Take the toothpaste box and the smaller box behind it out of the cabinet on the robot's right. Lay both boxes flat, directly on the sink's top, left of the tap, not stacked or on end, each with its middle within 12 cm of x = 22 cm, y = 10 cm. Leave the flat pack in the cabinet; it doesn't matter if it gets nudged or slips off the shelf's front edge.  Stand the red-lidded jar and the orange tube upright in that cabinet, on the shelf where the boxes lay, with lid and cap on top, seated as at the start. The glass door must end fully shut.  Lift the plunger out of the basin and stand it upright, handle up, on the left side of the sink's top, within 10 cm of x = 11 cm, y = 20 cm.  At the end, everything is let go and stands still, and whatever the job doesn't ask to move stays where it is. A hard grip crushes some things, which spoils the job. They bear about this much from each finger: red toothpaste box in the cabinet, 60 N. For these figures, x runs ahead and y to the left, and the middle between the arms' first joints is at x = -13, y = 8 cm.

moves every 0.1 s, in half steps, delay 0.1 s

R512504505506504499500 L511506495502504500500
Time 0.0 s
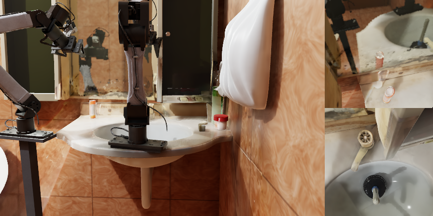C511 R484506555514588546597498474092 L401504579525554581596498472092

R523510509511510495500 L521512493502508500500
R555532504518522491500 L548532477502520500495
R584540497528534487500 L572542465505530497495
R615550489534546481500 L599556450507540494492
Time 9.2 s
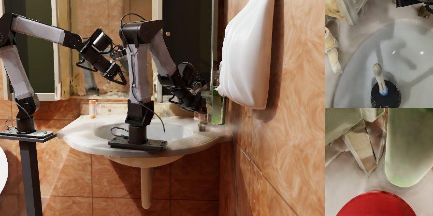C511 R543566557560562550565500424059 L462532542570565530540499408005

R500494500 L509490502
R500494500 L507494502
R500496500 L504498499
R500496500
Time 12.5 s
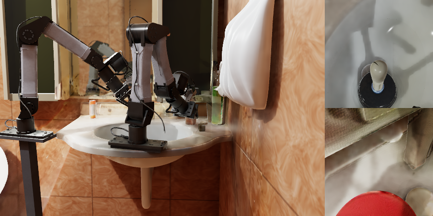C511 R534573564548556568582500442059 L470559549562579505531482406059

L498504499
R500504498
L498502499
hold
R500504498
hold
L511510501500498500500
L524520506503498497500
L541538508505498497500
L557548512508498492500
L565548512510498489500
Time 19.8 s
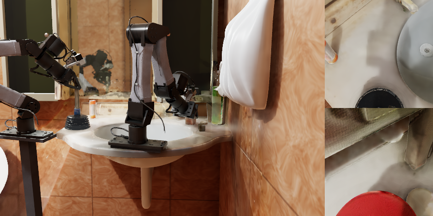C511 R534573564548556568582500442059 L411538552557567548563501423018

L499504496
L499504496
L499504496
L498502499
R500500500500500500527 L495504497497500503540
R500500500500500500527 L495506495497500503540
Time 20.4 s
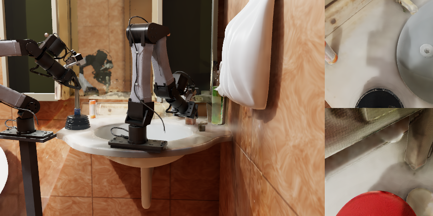C511 R534573564547557567582500442063 L412538552557567547563501422025

R493494489498500500518 L485502489496500507528
R492472484503500497500 L473498482496498509500
R475444467504492491500 L457472470498500507500
R464416458504484483500 L443446457499502504500
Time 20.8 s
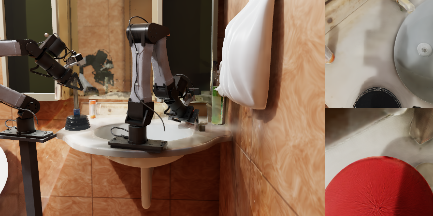C511 R529578559543565562582500443084 L411539551557569545562500422059

R462376466506460459500 L446408466508504492500
R459358477502438444500 L453392479516506483500
R456344482500424428500 L459400494518504483500
R456338480497416418500 L470412495518506483500
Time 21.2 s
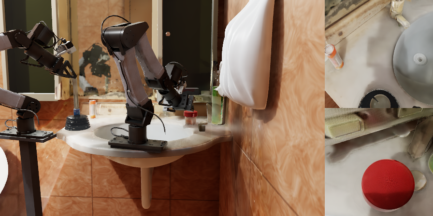C511 R523559553541554573591482463084 L405522550563557553565499424059

R461320493499420409500 L476420494518508483500
R467300507504424402500 L480422493518508483500
R463292524507432397490 L486436487513508488500
R462292530510440394490 L494454483509510494500
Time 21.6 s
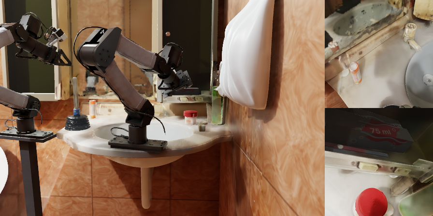C511 R519537552533543584586449492082 L399512555564546562570500428059

R458292536513444391486 L501476479501510498500
R452288539515446391492 L499492482496506501500
R450290540518448392489 L501498481494504501500
R454296537519452396492 L499498482494502501500
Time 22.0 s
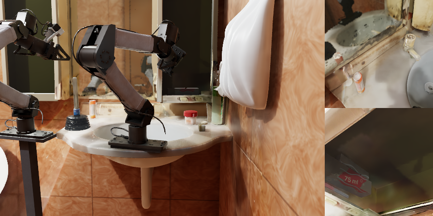C511 R514510558524527593552415510066 L399507555567541562568502427059

R460324529519460413491 L498498484494500501500
R466352521516468428495 L496498485494500501500
R471390509516478448500 L498498484494500501500
R475410500517484461500 L498502486495500503500
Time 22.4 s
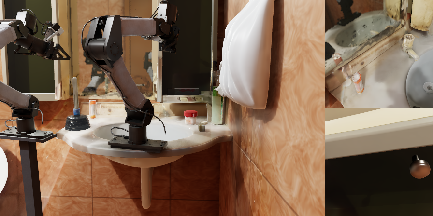C511 R510489565513517598514402515056 L399506554567541562567502426059

R480426493518490473500 L498506490495500503500
R486432493515492480500 L497508495
R488436493516494483500 L494506500
R488438493517494485500 L496504501
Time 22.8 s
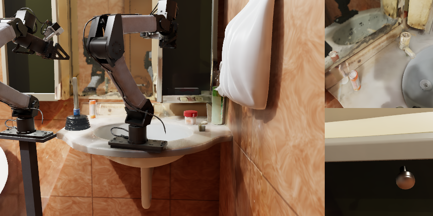C511 R509487565511517598508402516056 L399507552568542560567500425059

R487440491517496485500 L497500503
R489442490517496487500 L497498505
R489440490517496487500 L497498505
R492446492517496487500 L499500502
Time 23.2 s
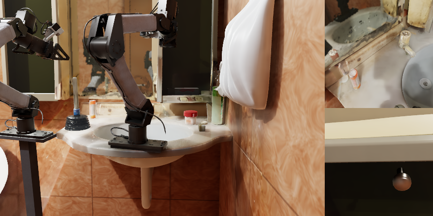C511 R509486565510516598506401515056 L399507552567543560567500425059

R494454491514498490500 L499500502
R496466493512500491500
R497472495511500493500
R499482496507502496500
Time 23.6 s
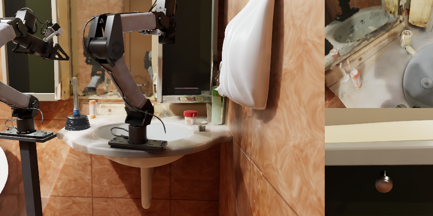C511 R507481565509511599503401511056 L399507552566543561567501426059

R502494500
hold
R504506501
R506506500
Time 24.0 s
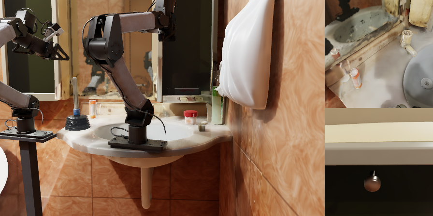C511 R507479564509508599500400508056 L399507552566543561567501426059

R504506501
R504506501
R502506501
R504506501
R504506501
R504506501
R507506513
R511504526500504500500
R514508548
R516508564
R517506566500506500500
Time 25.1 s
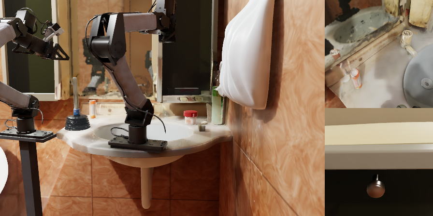C511 R508481569509509599501400509056 L399507553566543561567501426059

R516498562502506500500
R511488543506506499500
R507484529506504499500
R506484517505504497500
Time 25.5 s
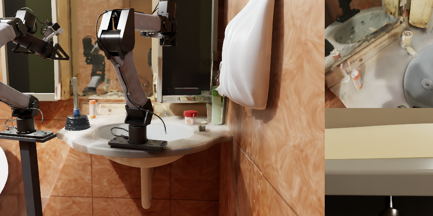C511 R509484577509512599503401511056 L399507553566543561567501426059

R504486515
R505488511
R504488509
R504488509
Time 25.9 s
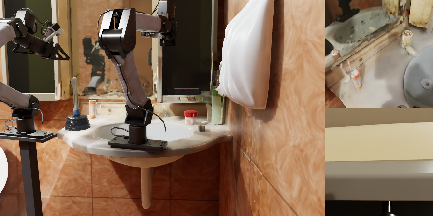C511 R509483578510511599502401511056 L399507553566543561567501426059

R504488509
R504488509504500499495
R501490506502500500495
R499494504502500500493
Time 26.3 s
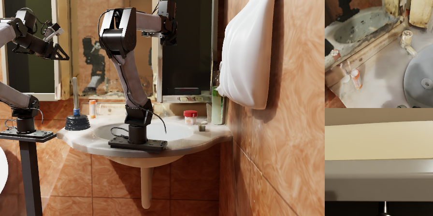C511 R510483579511510599502401510053 L399507553566543561567501426059

R498496500500500500493
R500500500500500500493
R500502500500500500493
R500504500498500500493
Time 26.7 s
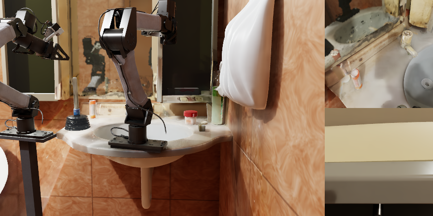C511 R509482579511509599501400509043 L399507553566543561567501426059

R500504500498500500493
R500504500498500500493
R500502500500500500493
R500504500500500500493
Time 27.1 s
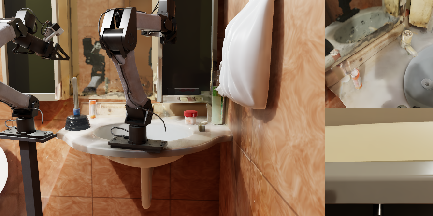C511 R509482579511509599501400509032 L399507553566543561567501426059

R500502500500500500493
R500502500500500500493
R500502500498500500493
R500502500500500500493
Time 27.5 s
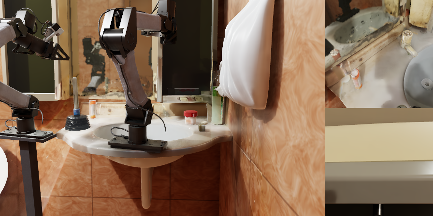C511 R509481579511509599501400509023 L399507553566543561567501426059

R500504500498500500493
R500506500498500500493
R500506500498500500495
R500506500498500500495
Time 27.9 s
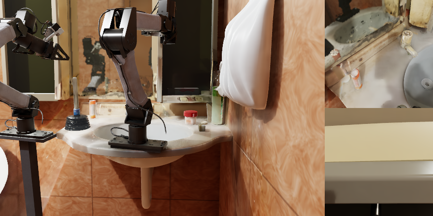C511 R509481579511508599501400508020 L399507553566543561567501426059

R500506500498500500506
R500506500
R500506500
R500506500
R500506500
R500506500
R500506500
R500506500
R500506500
R500506500
R500506500
R500506500
R500506500
R498508486497496503500
R495510474495494503500
R501508440495492503500
R505508408495490503500
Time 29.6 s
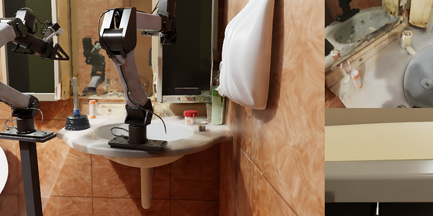C511 R510481578509509599501400508020 L399507553566543561567501426059

R518506386495492503500
R526504384496492501500
R539502393496492501500
R547502401498492499500
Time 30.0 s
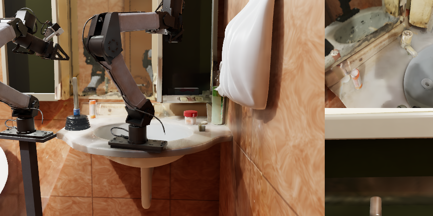C511 R516480561510508599502400508020 L399507553566543561567501426059

R558502411498492499500
R568502419496492501500
R573498430496490501500
R575496439499490502500
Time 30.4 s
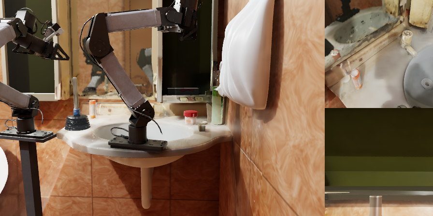C511 R530478546516508598499400508020 L399507553566543561567501426059

R574496452500492502500
R576500460500496502500
R561504474
R545504482499500504500
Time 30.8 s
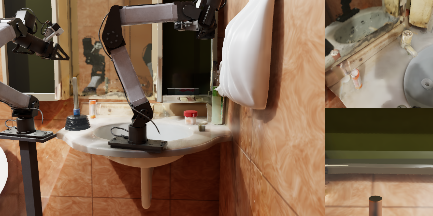C511 R546478538514508599499400508020 L399507553566543561567501426059

R524504488
R516504490
R514504490
R512504491
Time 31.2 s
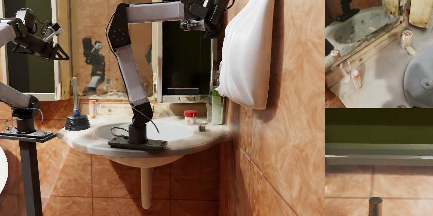C511 R549478537514508599499400509020 L399507553566543561567501426059

R510504491
R508506492
R506504492
R506506492
R506506492
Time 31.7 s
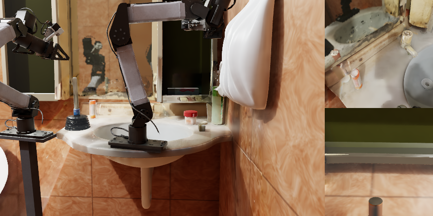C511 R550478537514509599499400509020 L399507553566543561567501426059

R506506492
R504504493
R502504493
R500504494
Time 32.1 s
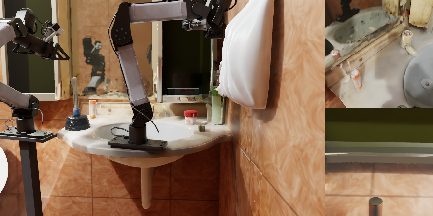C511 R550478537514509599499400509020 L399507553566543561567501426059

R500504494
R500504494
R500506494
R500504494
R500504494
R500504494
R500506494
R500504494500502506530
R500504494500502506530
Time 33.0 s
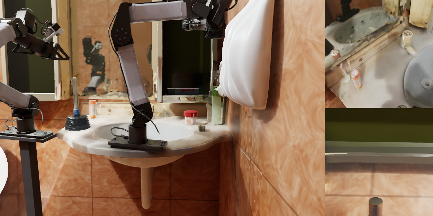C511 R550478537514509599500400509026 L399507553566543561567501426059

R497500488500508502517
R490492484501510498500
R483490465502520500500
R473484453502526500500
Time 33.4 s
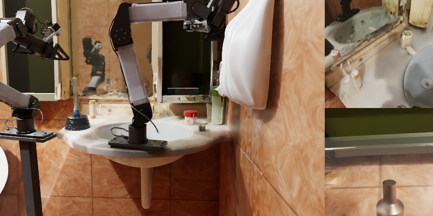C511 R552480533519511598507401510049 L399507553566543561567501426059

R458480443504534509500
R452482436507540519500
R453496446513546544500
R457506460521550565500
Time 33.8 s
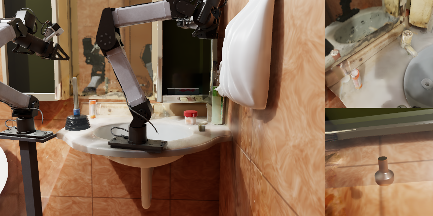C511 R548478522538511592513401507049 L399507553566543561567501426059

R456518474528552586500
R459524476533558597500
R450528482539560604500
R439524489543560603500
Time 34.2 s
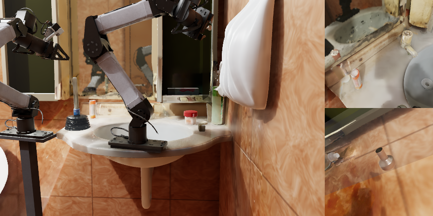C511 R541481517555520581549414488049 L399507553566543561567501426059

R426516502546554600505
R419512513548550599505
R424516524546542600500
R430522533542538601500
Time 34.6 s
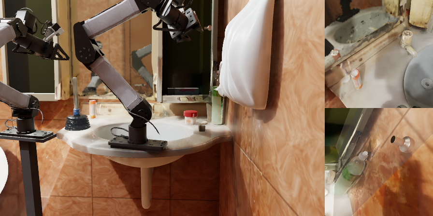C511 R528485519558538572580459457053 L399507553566543561567501426059

R439526545533532597500
R452532554525528597500
R467538564512528594505
R475544572501530591505
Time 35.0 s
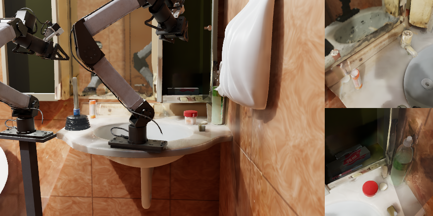C511 R517491528541554574587502450054 L399507553566543561567501426059

R478546582488532582505
R479546586480536573500
R487546594474542567500
R497550600469546564500
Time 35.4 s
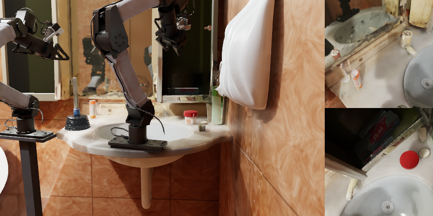C511 R512504544511580559571536439060 L399507553566543561567501426059

R513556606468552562500
R522558610468556560500
R525568613470560553505
R522576618472562544505
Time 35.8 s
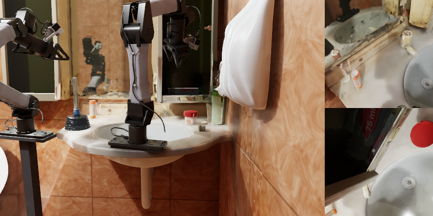C511 R515515560496591541544539419061 L399507553566543561567501426059

R511570607477554533500
R506560596481548523500
R504538571489536513500
R501524553494526508500
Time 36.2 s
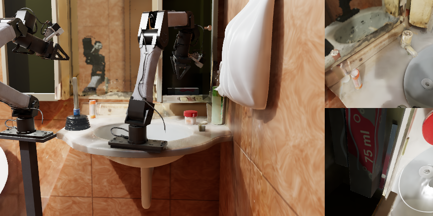C511 R519530577486595528513529405064 L399507553566543561567501426059

R497510536497516503500
R495502528500510500500
R491500523
R493502520
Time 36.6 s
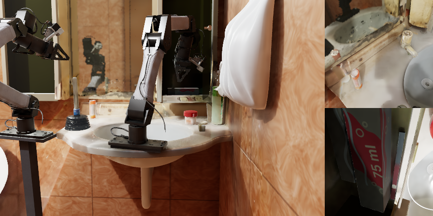C511 R520532580485595527506528404064 L399507553566543561567501426059

R492500518
R492500518
R492500518
R492498518
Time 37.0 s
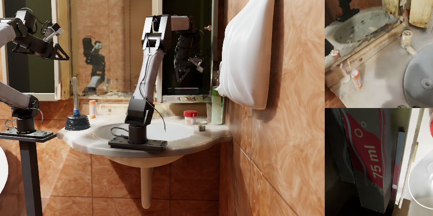C511 R519532580485595526505527404064 L399507553566543561567501426059

R496500516
R501500512
R504500509
R506500509
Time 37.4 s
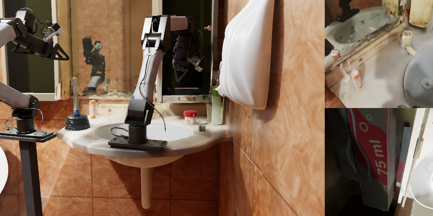C511 R518532581486595526505527404064 L399507553566543561567501426059

R504500507
R504498507
R501498506
R501498504
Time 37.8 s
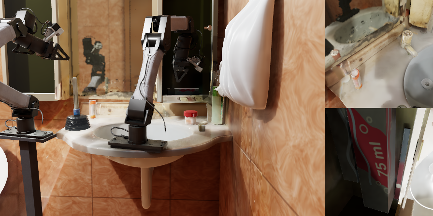C511 R518532581486595526505527404064 L399507553566543561567501426059

hold
hold
hold
hold
